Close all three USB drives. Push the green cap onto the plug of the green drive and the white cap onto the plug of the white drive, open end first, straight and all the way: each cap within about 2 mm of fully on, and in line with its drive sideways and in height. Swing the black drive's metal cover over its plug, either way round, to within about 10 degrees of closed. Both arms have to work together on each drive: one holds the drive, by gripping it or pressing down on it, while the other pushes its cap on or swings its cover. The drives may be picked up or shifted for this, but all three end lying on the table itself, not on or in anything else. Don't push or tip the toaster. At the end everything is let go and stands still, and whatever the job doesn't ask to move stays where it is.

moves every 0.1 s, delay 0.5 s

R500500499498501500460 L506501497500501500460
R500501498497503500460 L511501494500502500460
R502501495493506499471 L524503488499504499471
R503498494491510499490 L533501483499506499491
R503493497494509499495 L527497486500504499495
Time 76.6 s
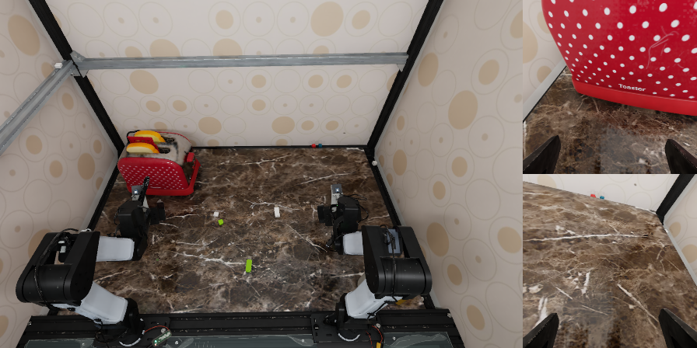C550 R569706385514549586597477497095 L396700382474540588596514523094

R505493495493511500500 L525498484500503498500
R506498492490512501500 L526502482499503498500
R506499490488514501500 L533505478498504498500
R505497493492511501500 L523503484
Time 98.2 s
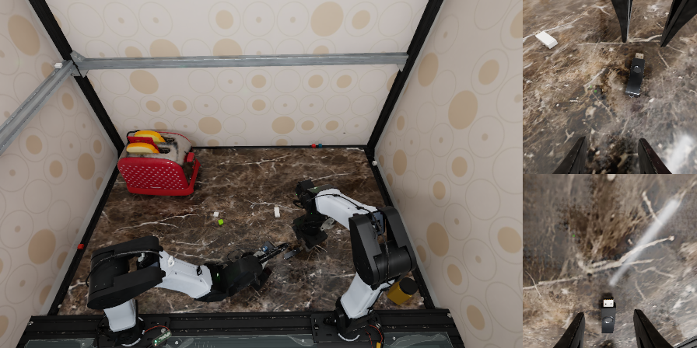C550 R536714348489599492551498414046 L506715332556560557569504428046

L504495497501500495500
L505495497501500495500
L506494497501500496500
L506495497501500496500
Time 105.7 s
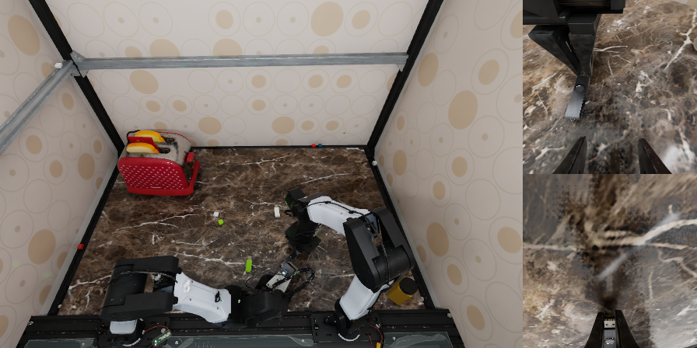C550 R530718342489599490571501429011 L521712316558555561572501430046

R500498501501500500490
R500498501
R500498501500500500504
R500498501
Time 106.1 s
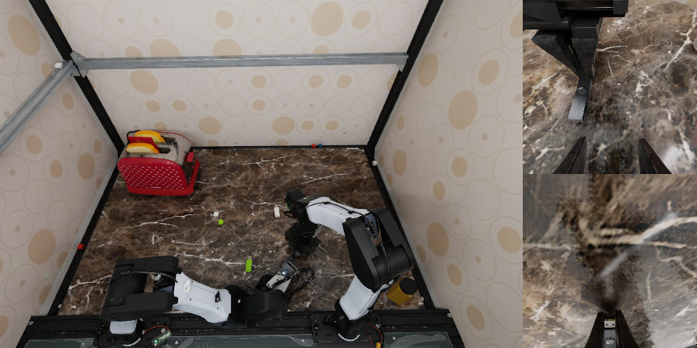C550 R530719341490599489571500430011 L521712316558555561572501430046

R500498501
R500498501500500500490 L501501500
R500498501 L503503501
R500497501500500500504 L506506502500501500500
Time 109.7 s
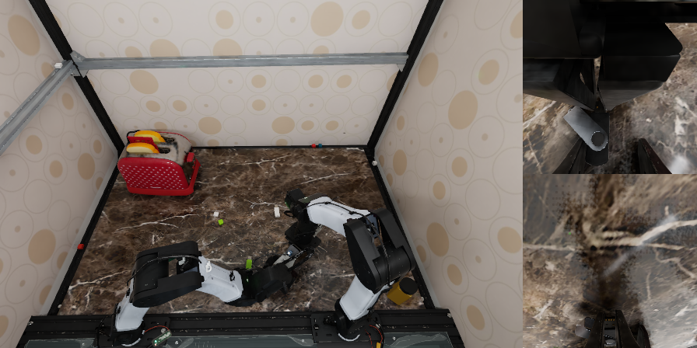C550 R530718342490599491571500430011 L527718332558554560572500430046

R499503500 L490499498
R500504500 L488500497
R500505500 L488500497
R500505500 L488500497
R500504500 L490500498
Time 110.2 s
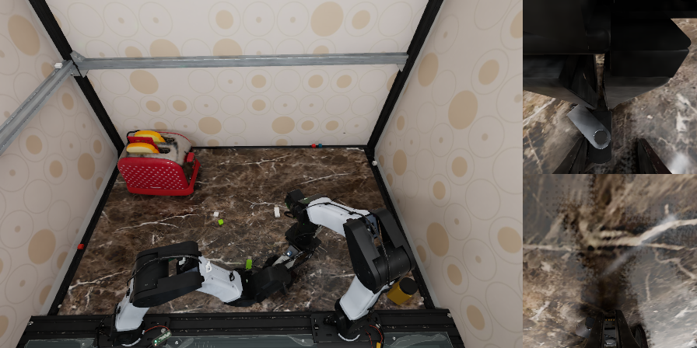C550 R530719342490599491571500430011 L526719332559554560571500430046

R500503500 L491500498
R500503499 L491500498
R500503499 L491500498
R500503499 L493500498
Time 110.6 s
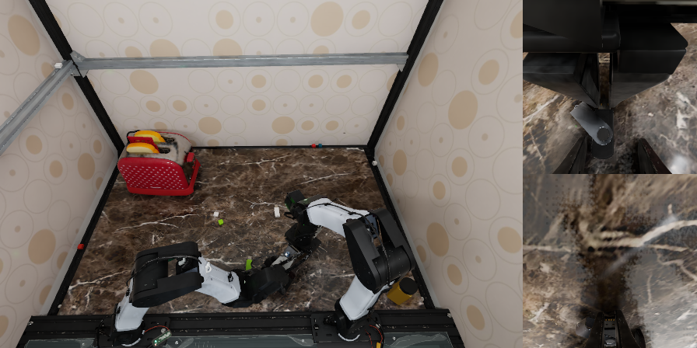C550 R530719342490599491571501430011 L525719332559553560571500430046

R500503499 L496500499
R500503499
R500502499
hold
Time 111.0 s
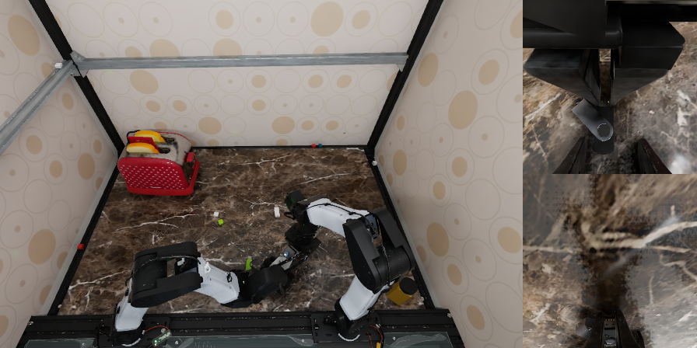C550 R530719342490599492571501430011 L524719331559554560571500430046

hold
hold
R500500500499500500514 L500500502500500500469
R500500500499500500512 L500500502500500500469
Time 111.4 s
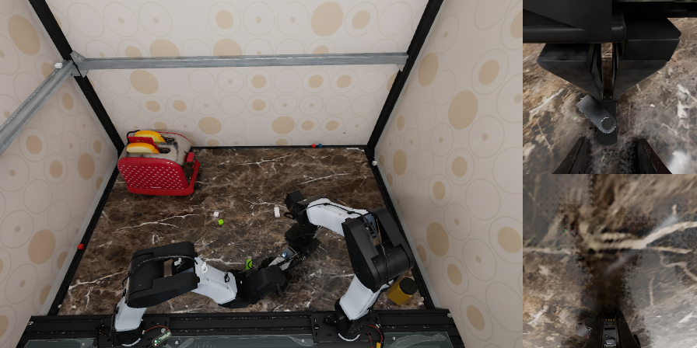C550 R530720342490599491571500430011 L523719331559555559570501429046

R501500501500500500510 L500500504500499500484
R500499501 L501500504
R501498502 L501500503
R502498503 L501499503
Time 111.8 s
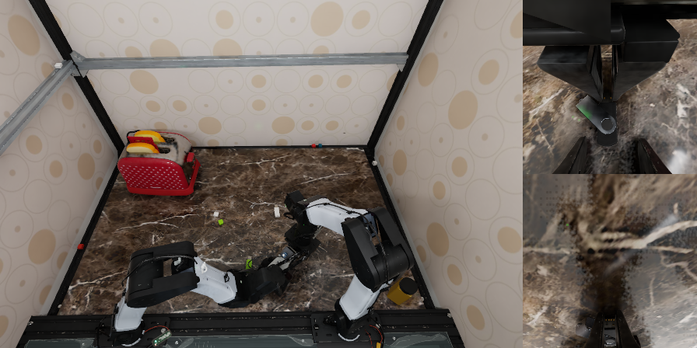C550 R530720342490599490571500430012 L523719331560555559570501428031

R506498506 L501499503
R508497509 L501499503
R507496514 L502499502
R505496517 L502498502
R496496520 L502496501
R490497521 L502495501
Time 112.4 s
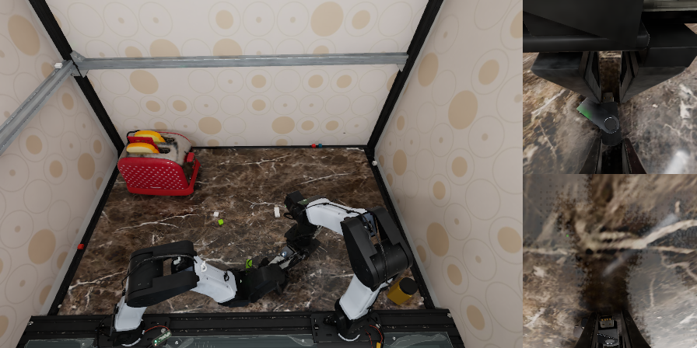C550 R530721341490599490571500430023 L522719331559555559570501429018

R483497522 L502494501
R479497523 L502493501
R478497519 L503493501
R480497517 L504493500
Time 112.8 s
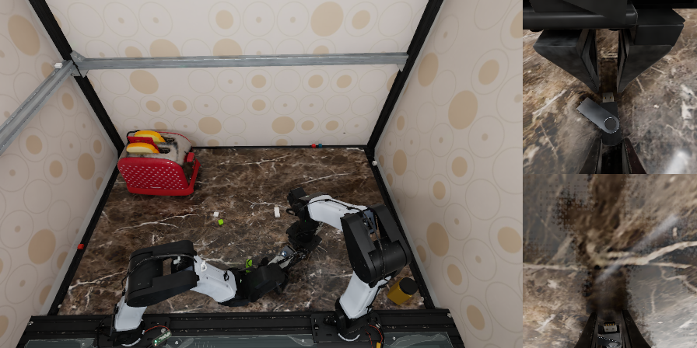C550 R531720346489599490571501429023 L522719332559555559570501429018

R487497510 L504493500
R491497506 L505493500
R492498498 L504493500
R491498493 L504493500
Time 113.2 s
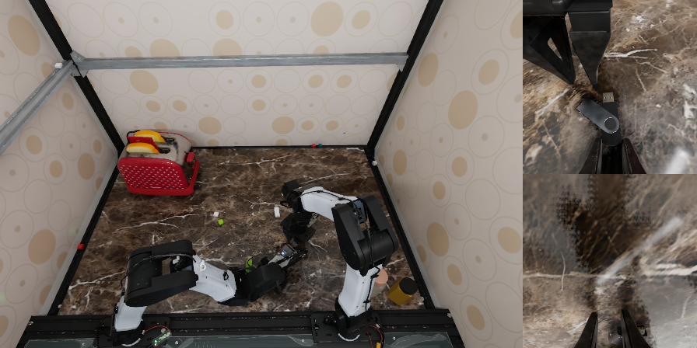C550 R525720354489599491572501431023 L522719332558556559571502429018

R488499488 L504494500
R486499483 L504494500
R488500480 L504494500
R489498480 L504494500
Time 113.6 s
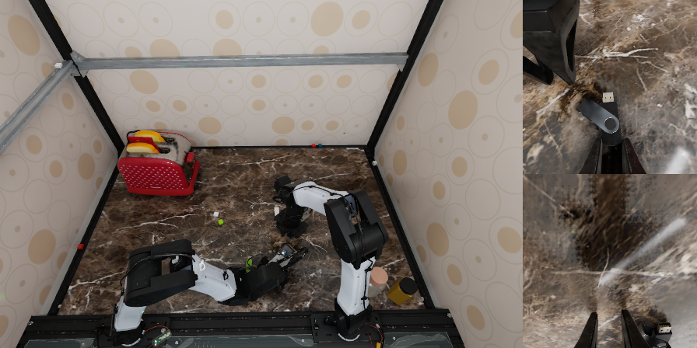C550 R521720356489599491572501431023 L522719332558557559571502429018

R495495486502502501500 L503495500
R500496488502502501500 L502497500
R506496492502502501500 L502498499
R509496494
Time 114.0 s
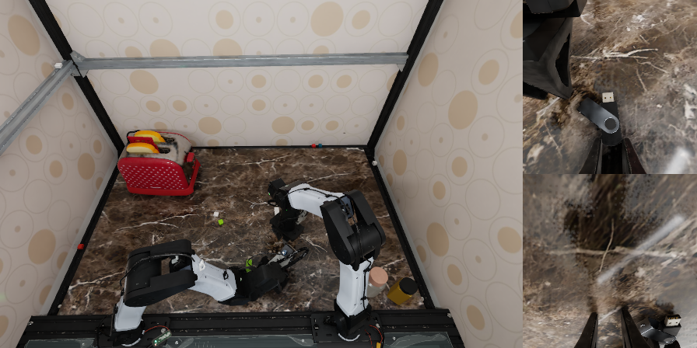C550 R517721351491599488573498432023 L522718332558556559571502429018

R513496495
R514496496
R516496496
R516496496
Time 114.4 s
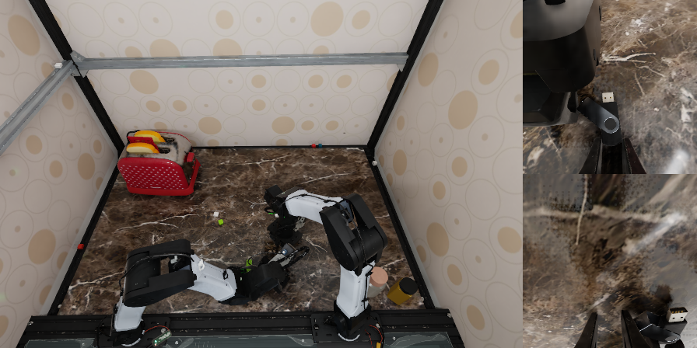C550 R517721347491599489573499431023 L523717332559556559570501429018

R515496494
R513496494
R511496493 L499501501
R511496492 L499501501
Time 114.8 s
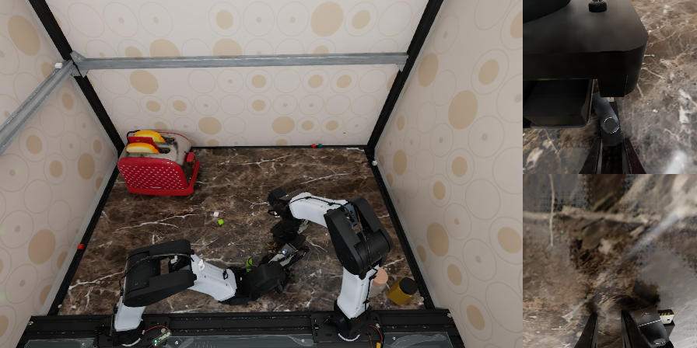C550 R520721345490599488571499430023 L523717332559555559570501429018

R510497493 L498502502
R510497493 L497502503
R508497495 L497502502
R507497496 L497502502
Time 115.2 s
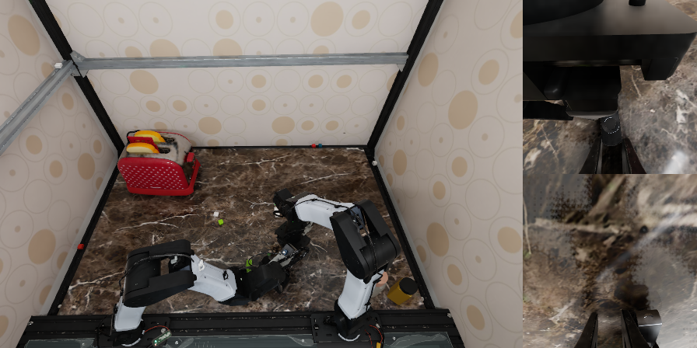C550 R522721344489599489572501430023 L523717332560555559570500428018

R505495501 L497503502
R503493505 L497503502
R503487511 L497504502
R504484515 L498506501
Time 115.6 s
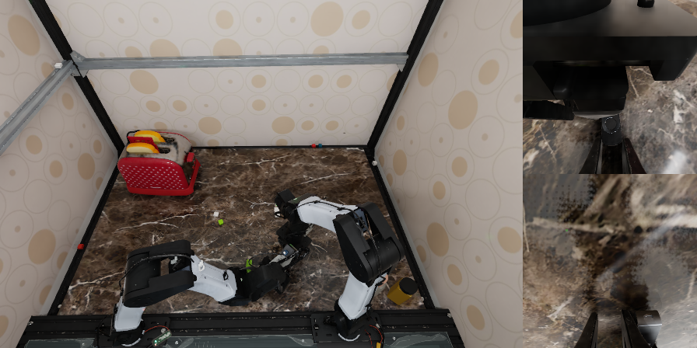C550 R523721344488599491572502431023 L524717331560555558570500428018

R505486513 L499506499
R507487509 L501507497
R509489506 L501508496
R509490506 L501508496
R508490506 L501509496
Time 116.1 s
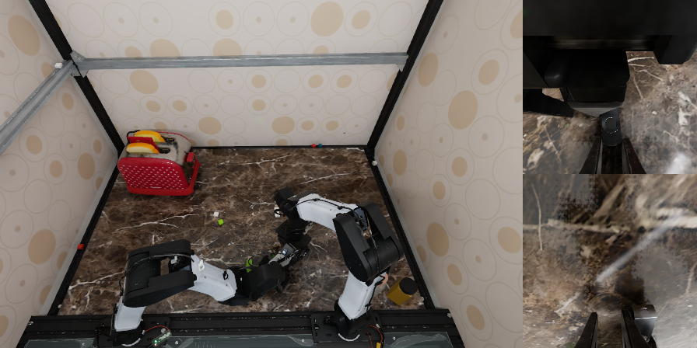C550 R522718346488599491572502430023 L523716333558554560571501430018

R507491506 L501509496
R507491505 L501510496
R507491506 L500510496
R507492506 L500511496
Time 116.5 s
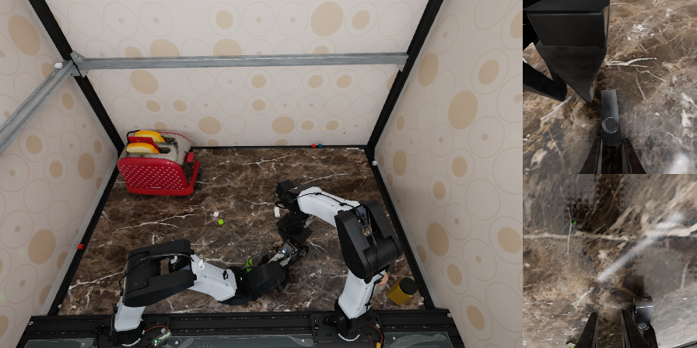C550 R523714349488599490571502430023 L523716333558554561572501430018

R506494504 L500511496498502501500
R505497503 L500511496498502501500
R505498502 L500512496498502502500
R504498503 L499511496498502502500
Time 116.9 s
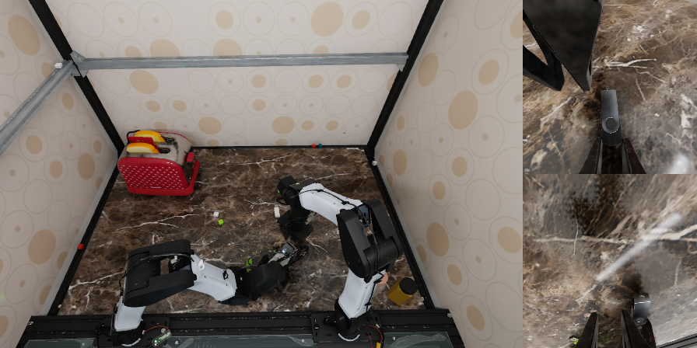C550 R524712350488599490571501430023 L523716333559553561572501430018

R504498503 L499508496
R504499504 L500504497
R503499503 L499503498
R502500502 L499502498
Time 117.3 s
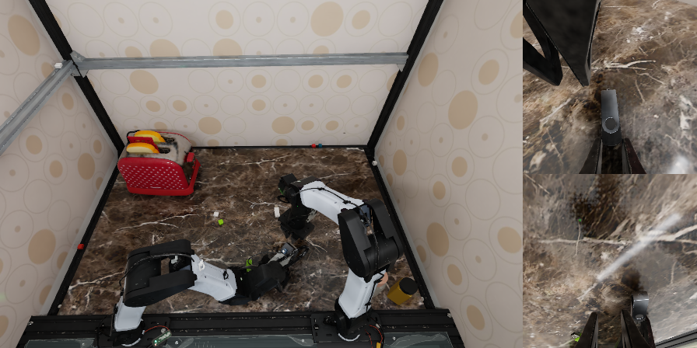C550 R524711351489599489572501430023 L523717333559553561572501430018

L499502499
hold
hold
hold
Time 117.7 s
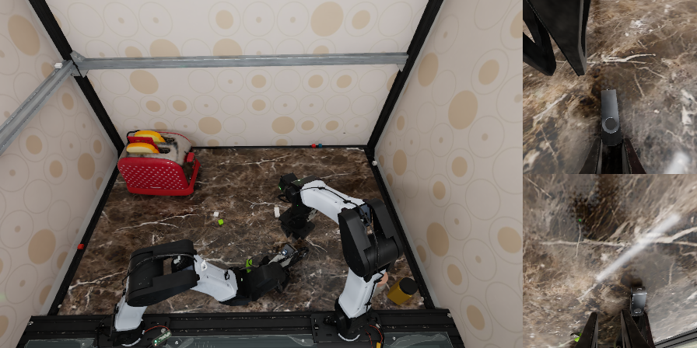C550 R525710351489599490572500430023 L523718332559555559570501429018

R499500500500500501523 L500500500500500500529
R500500500500500501523 L500500500500500500529
R500500500500500501512 L500498500500500500516
L500496500
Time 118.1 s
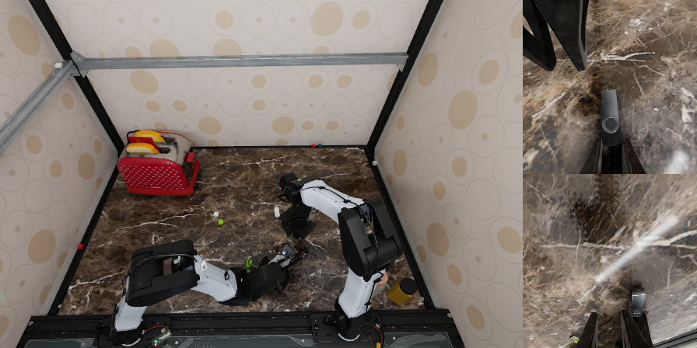C550 R525711351490599490572500431023 L523719332559555559570501429018

L500492500
L499488500
L500485500
L500481500
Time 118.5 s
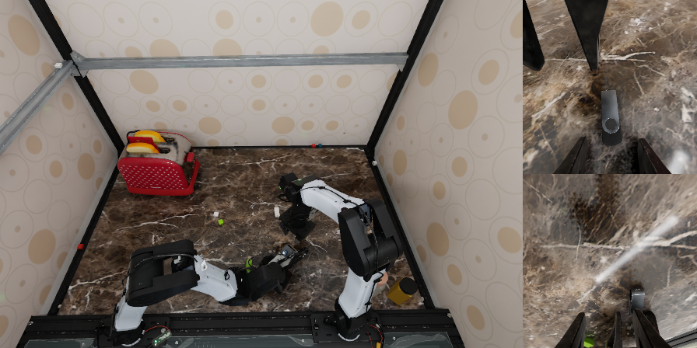C550 R526711352490599490572500431045 L523719332559555559570501429046

L496478503499499501500
L493474507498498502500
L485470516494495504500
L477467523491493506500
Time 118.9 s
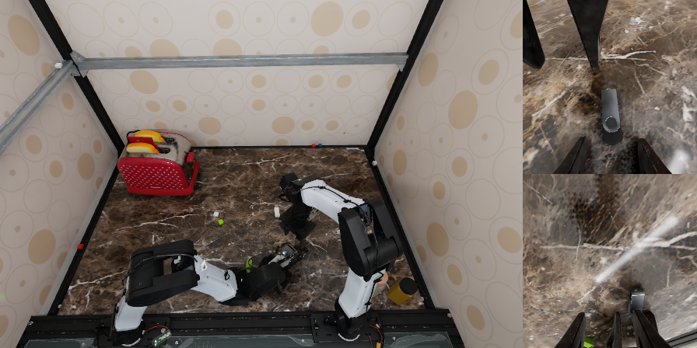C550 R526711352490599490572500431045 L523719332559556559570501429046

L472468528489491508500
L468472527487491509500
L472481519487493509500
L468488516486493511500
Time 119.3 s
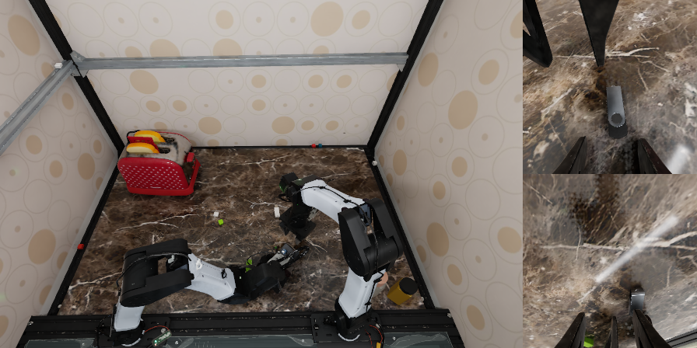C550 R526710352490599490572500431045 L519717333555560558571503430046

L466490517485493511500
L470488515487493509500
L469485518486492508500
L468484518485492508500
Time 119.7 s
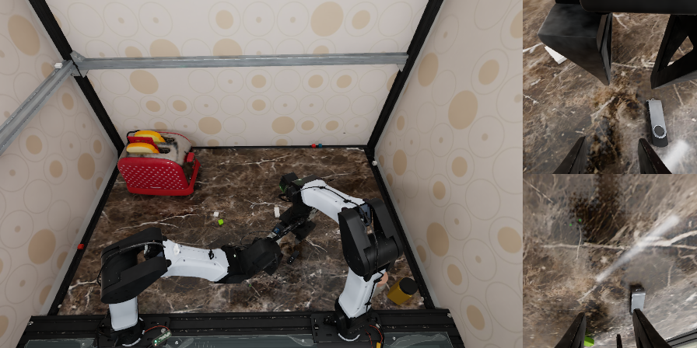C550 R525710352489599490572501431045 L511710344544570557579501438046

L472484516487494506500
R500500500500500499500 L469488517486493507500
R499499501501499498500 L466494515484493509500
R499499501 L471495512485494508500
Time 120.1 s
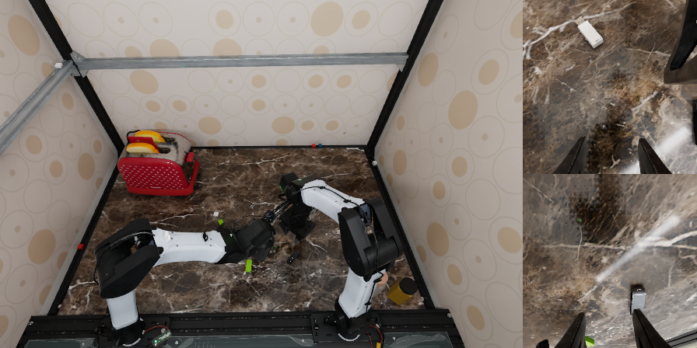C550 R525710352489599490572501431045 L502711350532580550583502444046

R499498505504497496500 L468498514483494509500
R499497508506495494500 L464501512481494510500
R499496509507494493500 L468500510483495509500
R496495513510491491500 L466500511482495509500
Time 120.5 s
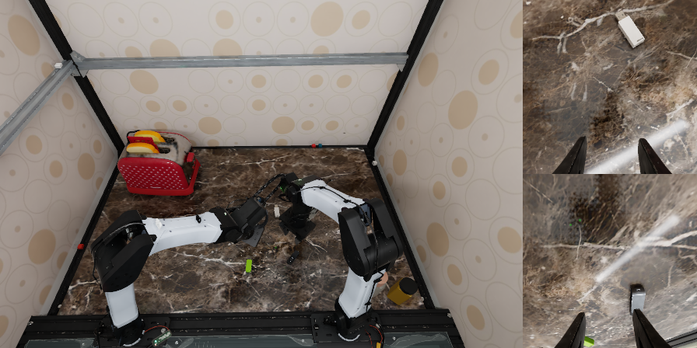C550 R525711352489599490572501431045 L492707359522588541588500453046

R496493518513489490500 L464500510481495509500
R496492520513490491500 L470500509483496508500
R496491523515489490500 L465502509481496508500
R496491524517489489500 L464503508480496508500
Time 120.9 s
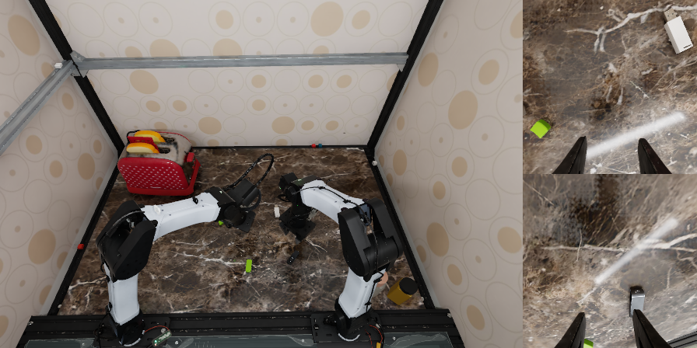C550 R526711352493599491574500432045 L483707367513595530593499463046

R496492523516489490500 L469502507481496506500
R495492525518488490500 L467504506481496506500
R496492527520487490500 L466506504479496506500
R495493528523485489500 L471506501481497505500
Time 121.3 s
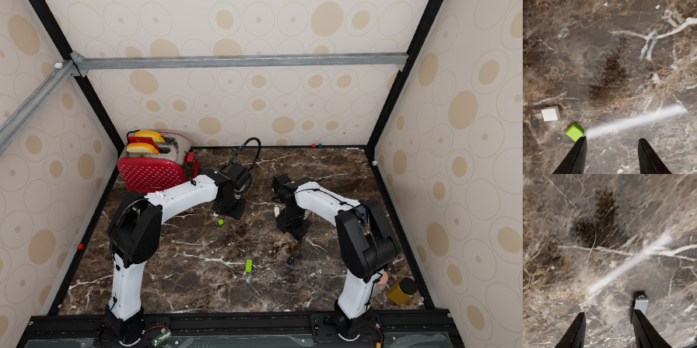C550 R525710354500600499580499440045 L473709375505598517596500471046

R495493528524484489500 L475506497483497505500
R494491529525484489500 L483501488487500504500
R493489532527484490500 L492496486491502502500
R492487533528484492500 L497493486493502501500
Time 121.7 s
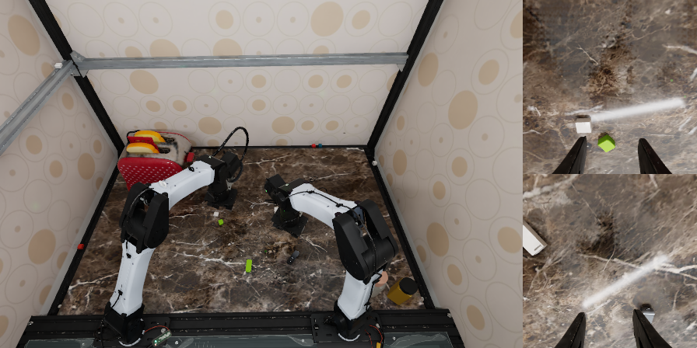C550 R523710359508599513586500450045 L465711383501600503598500479046

R491486534529484493500 L498493489495502501500
R489484535529484495500 L498493490496502501500
R487483536530484496500 L498493491496502501500
R486484536531484497500 L498494492497501501500
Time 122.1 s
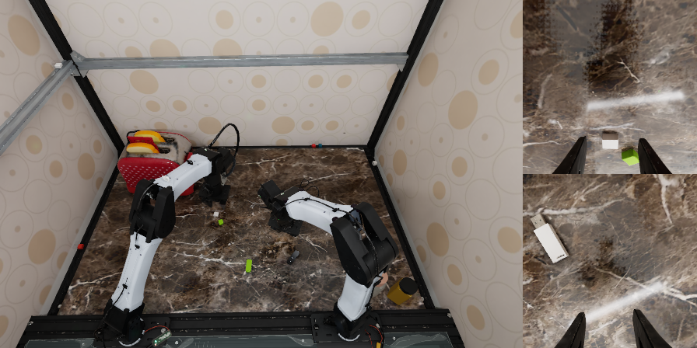C550 R522712364514594531594498465045 L459715385498600493599500483046

R484484536531484498500 L499495494
R485481531525489500500 L499497496
R484480530524490502500 L500497498
R485482529523492502500 L500498500
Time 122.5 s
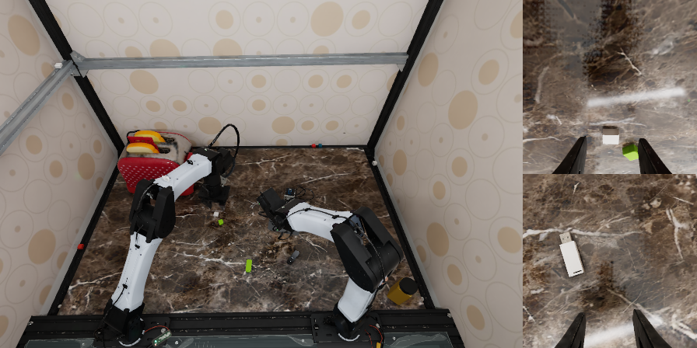C550 R521713369512585551598498481045 L458714384498600491598500482046

R488488524521492502500 L501498501
R490489520517494501500 L501498502
R490491519515495502500 L501498502
R491492518514496502500 L501498502
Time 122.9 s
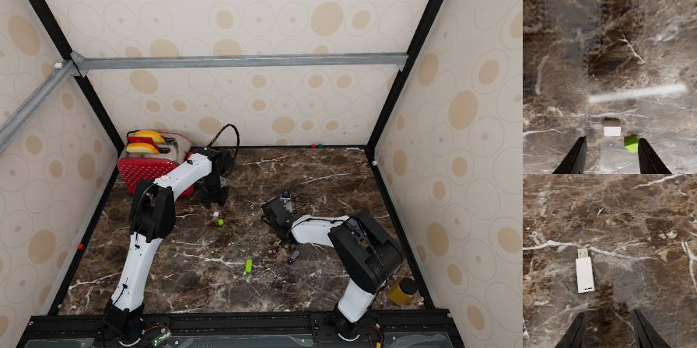C550 R519714375505574567600498495045 L458714382497599488598501482046

R493495517513496502500 L501498501
R494496514511497502500
R494495513510498503500
R493493511508499504500
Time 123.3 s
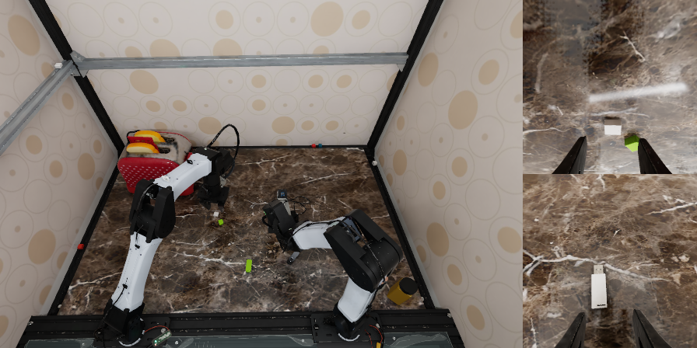C550 R517713378498565576600498504045 L458714382497599488598501482046

R494493509506499504500
R495493507505500503500
R496494506504500503500
R496495505504500503500
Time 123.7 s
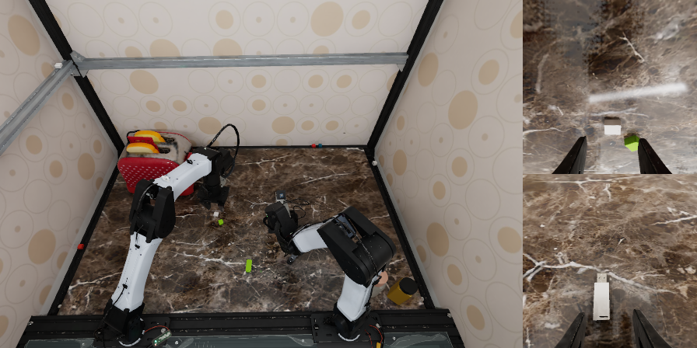C550 R516715380496559580600497507045 L458714382497599488598501482046

R496496505504500502500
R497497504503500502500
R498498503
R498498502
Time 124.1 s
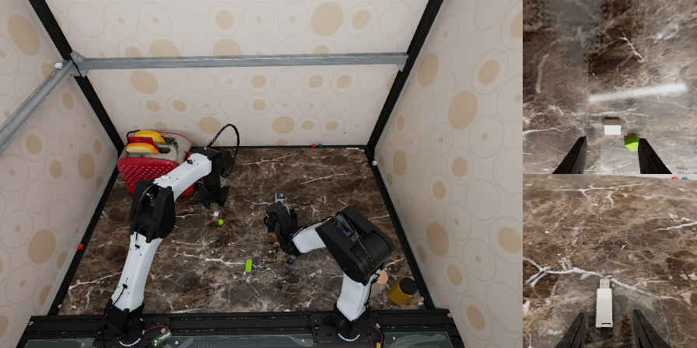C550 R516714381495558582600498508045 L458713382497599488598501482046

R499499501
hold
hold
R499502500 L500501500
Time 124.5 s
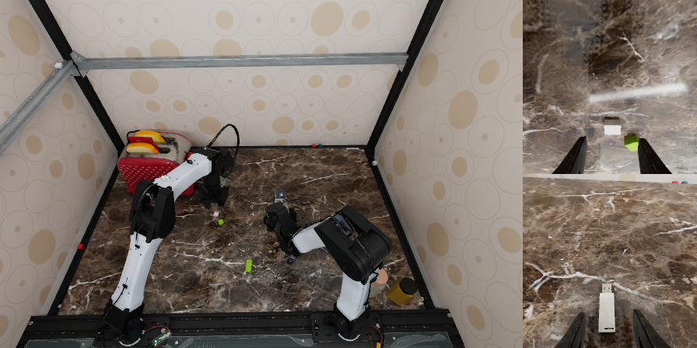C550 R515713382494555583600500508045 L458713382497599488598501482046

R499504500 L499503499
R499508500500501500500 L499507498
R499509500 L498510495499499500500
R499506500 L498509494
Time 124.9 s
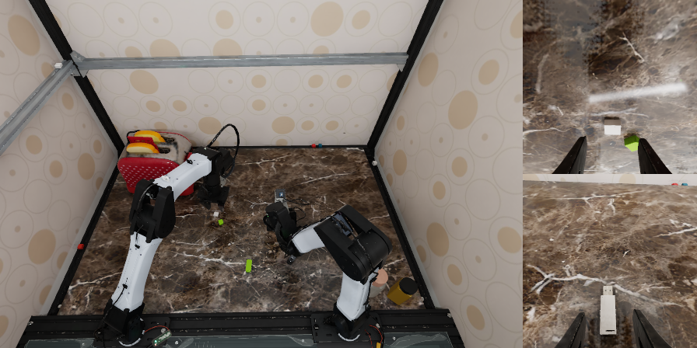C550 R515713383493555583600500508045 L458714383497599488598501482046

R500505500 L499510495
R500505500501502500500 L499510496
R500508499 L498512495
R501508499 L498512495
R502506499 L499511495
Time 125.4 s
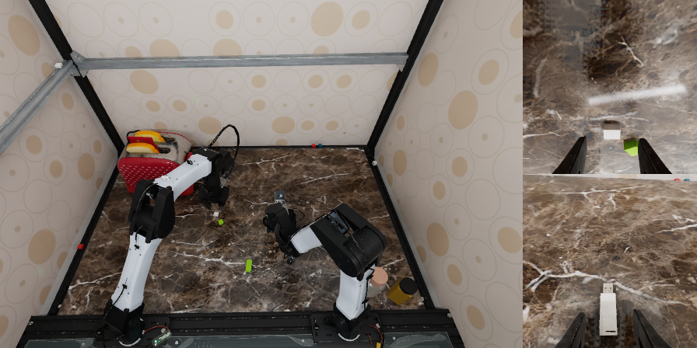C550 R515716383494556583600499508045 L458715383498599489598500482046

R502503499 L499509496
R502502499 L499509495
R502501499 L498507495
R502501499 L498506494
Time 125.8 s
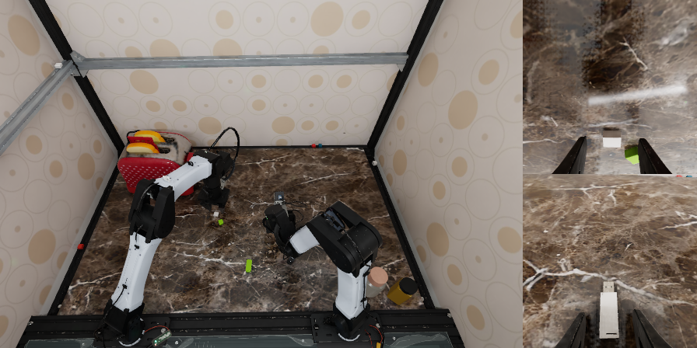C550 R515718383494556583600499508045 L458717382498599489598500482046

R502501499 L498506494498498501500
R502501498 L498506494498498501500
R502501498 L498504495
L499501497
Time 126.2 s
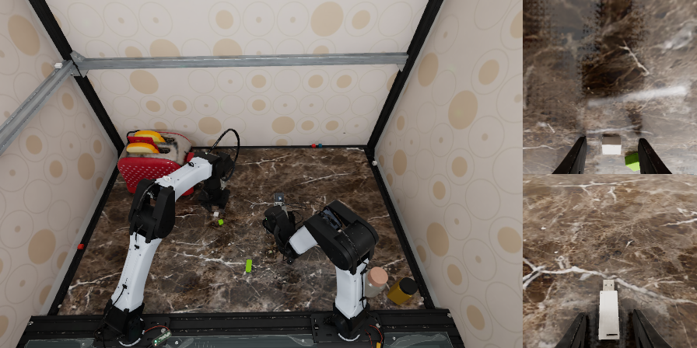C550 R515719383494555583600499508045 L458718383498600490598500482046

hold
hold
hold
hold
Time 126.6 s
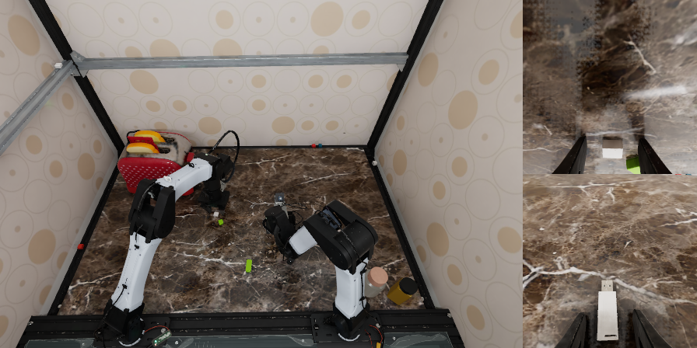C550 R515719383495555583600499506045 L458720382498599489599500483046

R499500500500500501465 L500500500500500500464
R499500500500500500465 L500500500500500500464
R499500500500500500482 L500500500500500500482
R500501499499500500494 L500500500500500500495
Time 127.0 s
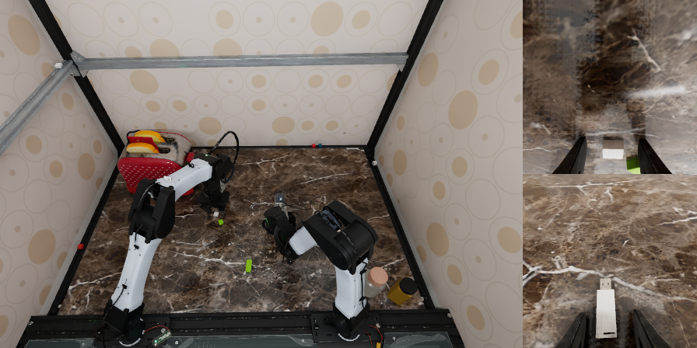C550 R515719383496555584600499506045 L458720381498599489599500484046

R500501500499500500494 L500500500500500500495
R501501500499500500494 L500500500500500500495
R501501500499500500504 L500500500500500500505
hold
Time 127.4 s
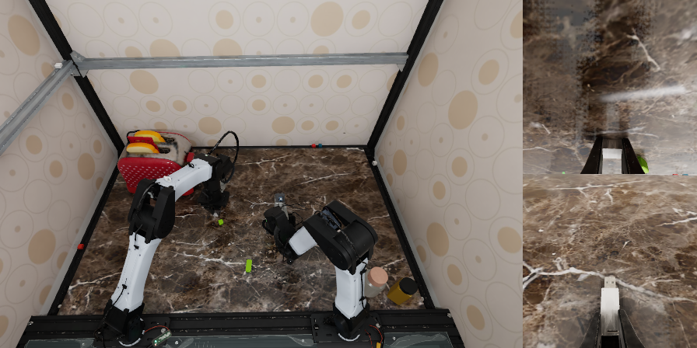C550 R515719383495554584600500505017 L458720381498599489599500484016

hold
hold
R500498500 L500498500
R499495500 L500495500
R496488497500498500500 L500488498500499500500
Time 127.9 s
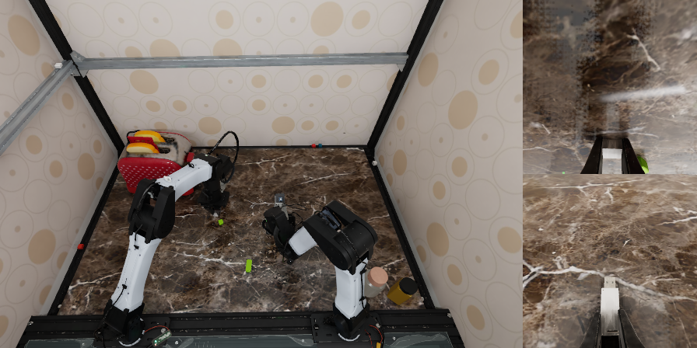C550 R515719383496555584600500505016 L458720381498599488599500484016

R494481495500497500500 L499481496500497500500
R485472486500493500500 L498473490500492500500
R474464479501489501500 L498468485500488500500
R467468472501486501500 L497473480500485500500
R467478468500485500500 L497481475498483501500
R471489467499485499500 L497490475497483501500
R471495466498485498500 L498496477498482501500
R469494467499485499500 L498499478498482501500
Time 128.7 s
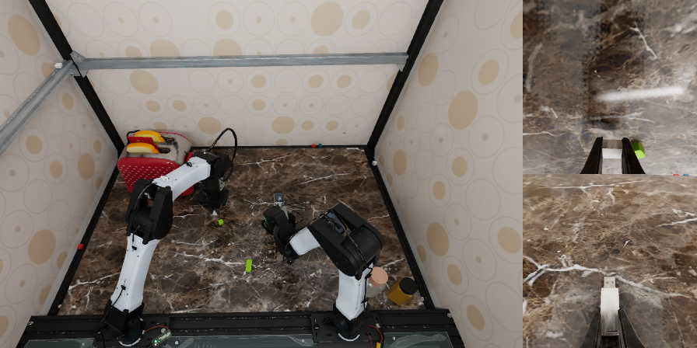C550 R512714379492555583600500509016 L457713380499600490599500490016

R467492467500484500500 L499499480500482500500
R467492467501484501500 L501499483501482499500
R467492467501484501500 L501500483501481499500
R466492467501483501500 L501500484502481500500
